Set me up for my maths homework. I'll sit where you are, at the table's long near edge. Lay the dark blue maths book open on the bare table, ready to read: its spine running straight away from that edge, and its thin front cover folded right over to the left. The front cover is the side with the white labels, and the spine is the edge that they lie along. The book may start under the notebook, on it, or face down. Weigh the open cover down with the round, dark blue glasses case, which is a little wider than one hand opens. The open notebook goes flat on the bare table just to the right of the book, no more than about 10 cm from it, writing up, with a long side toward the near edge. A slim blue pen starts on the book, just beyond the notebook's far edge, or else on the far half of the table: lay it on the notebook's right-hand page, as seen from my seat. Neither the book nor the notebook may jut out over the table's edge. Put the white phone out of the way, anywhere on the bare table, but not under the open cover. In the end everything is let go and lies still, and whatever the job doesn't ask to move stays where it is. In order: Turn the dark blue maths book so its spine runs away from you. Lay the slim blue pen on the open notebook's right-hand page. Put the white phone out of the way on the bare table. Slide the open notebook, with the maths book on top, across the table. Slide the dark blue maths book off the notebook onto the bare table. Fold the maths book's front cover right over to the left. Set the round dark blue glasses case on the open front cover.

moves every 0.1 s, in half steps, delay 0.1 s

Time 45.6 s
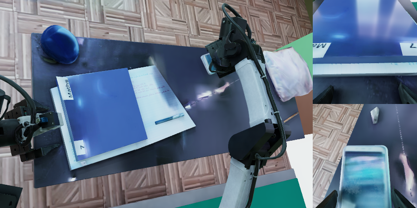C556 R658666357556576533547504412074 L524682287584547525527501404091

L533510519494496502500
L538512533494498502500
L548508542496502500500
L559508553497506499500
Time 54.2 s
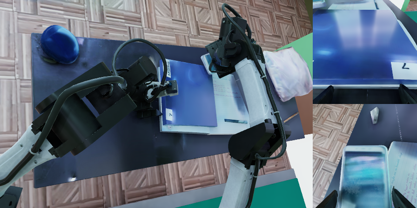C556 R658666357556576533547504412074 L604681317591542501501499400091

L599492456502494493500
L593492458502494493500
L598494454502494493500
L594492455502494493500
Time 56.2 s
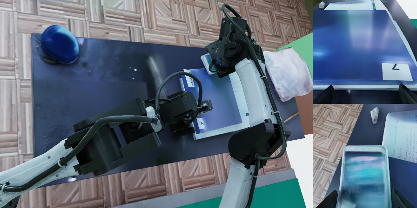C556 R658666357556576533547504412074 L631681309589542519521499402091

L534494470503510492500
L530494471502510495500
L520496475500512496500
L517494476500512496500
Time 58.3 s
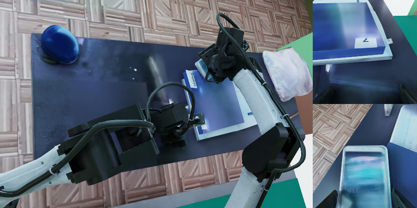C556 R653669353549576543564502424074 L624682297590543510512498401091

R440466499503454501490 L411416525505492492500
R432462500503448503490 L421404541498480494500
R425460499503444503490 L433394549490470497500
R418460499503438503490 L436392557483460500500
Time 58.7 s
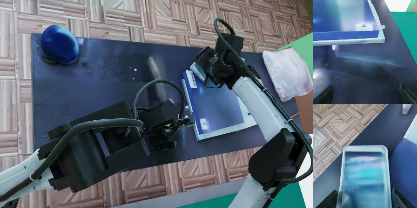C556 R647669352540576551578501438074 L611679295587548509514494401091

R416460498503436503490 L434396562478452500500
R413462497503434503490 L430412568477448500500
R412464495503432503490 L426426569477444502500
R411464496506432504490 L425438567479444502500
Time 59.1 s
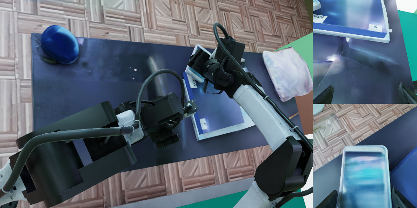C556 R638667350525577558592500460074 L603671296581557515530482406091

R409462496506432504490 L425442567481442501500
R406464495506430504490 L425444567481442501500
R404462496507430506490 L422446566481440501500
R402464497508430505490 L425444567483440500500
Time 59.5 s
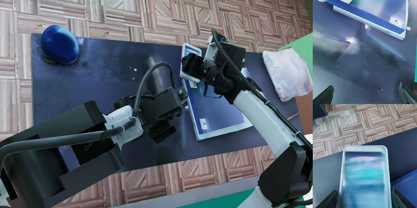C556 R629667348508578561599500487074 L594671298571567521550472418091

R402464497508430505490 L428440568487440499500
R402464495509430507490 L430434569489440498500
R399464494509428507490 L434428573490438497500
R399466494509428507490 L437424576494438496500
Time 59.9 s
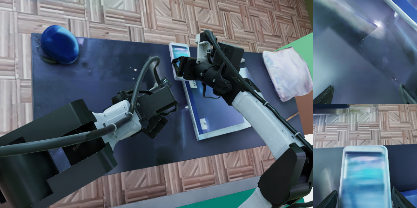C556 R620667347491579561599499515074 L583674299557579524571468437091

R397468494509428507490 L439422575498438494500
R396468497510428509490 L435424572499438496500
R394466504511428511490 L433426571499436496500
R393474507511428511490 L434426573500436496500
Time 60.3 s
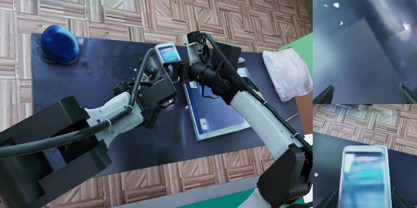C556 R610667345474580555590500543074 L574673302543586528586470459091

R394486502508428510490 L432428573503436497500
R395492499506428510490 L431430571504436499500
R395488499506428510490 L430432569506436500500
R395484499509428514490 L428436570508436499500
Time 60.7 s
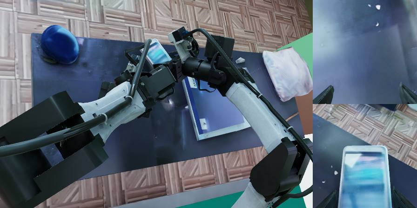C556 R599668344460581544574501567074 L566671305529591529595475485091

R395480499510428515490 L426444569507436502500
R396482497510430515490 L421448567508436505500
R398484496510430515490 L422454566511436506500
R400498495510434515490 L420462565512436508500
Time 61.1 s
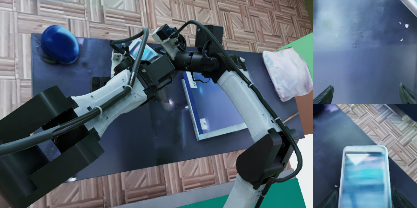C556 R589669344450581529552502585074 L558668308515594531598481510091

R403510499511438517490 L417470564511434511500
R414526499509448518490 L415470563511434513500
R425536499507458519490 L417470562513438512500
R441522497505468519490 L435468555515452507500
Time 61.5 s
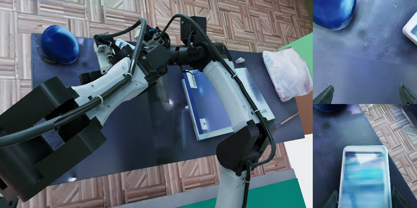C556 R579674344444581517530501595074 L550667312499595530593490536091

R453510494505476518490 L436468552515454507500
R459506492502482516490 L437468548514456508500
R460512492500484517490 L435470548512456510500
R460512492500486517490 L446470544514466508500
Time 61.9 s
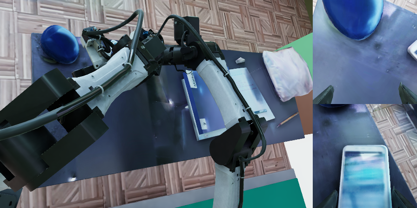C556 R577677345442580515524499597074 L544667315488595528585495552091

R462510491499486515490 L452470542515470505500
R464510490497488514490 L455468539515472505500
R465508488497488514490 L453470539515472505500
R465508488497488514490 L453472539515472507500
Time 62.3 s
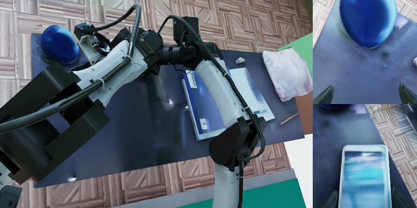C556 R577678346441580515523499597074 L541667317483595526580498561091

R465508488497488514490 L450472536514474508500
R468506489498490511490 L450470536514474508500
R472506489497492510490 L454470537513476506500
R479506489497494508490 L462470536515482505500
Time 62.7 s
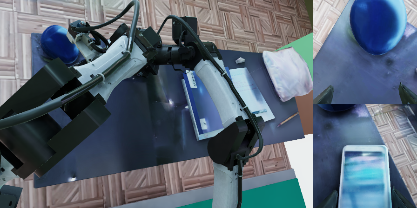C556 R575678345439578514521499598074 L539667318478595524575501567091

R483506489498496505490 L467470532514486503500
R488506492 L468470529514488503500
R495506491 L468470529514488503500
R504506494 L468470529514488503500
